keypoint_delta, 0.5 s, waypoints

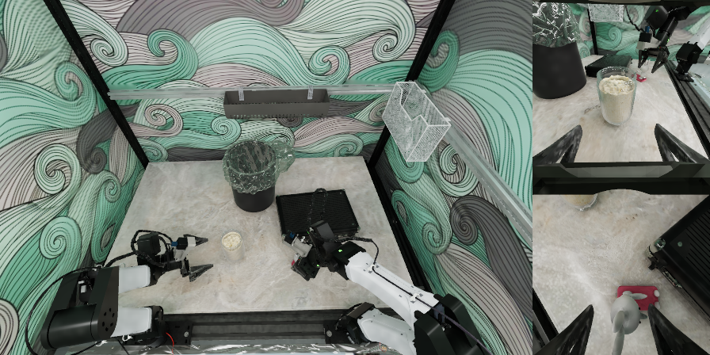R 98 802 319, -44 86 27, 55 2 83, 72. L -216 777 336, 93 19 33, 34 -2 -94, 95. Camera 868, -1 76 65, 100 2 0

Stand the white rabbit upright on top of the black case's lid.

R499504502501500506505499503 L500500500502499496499500504
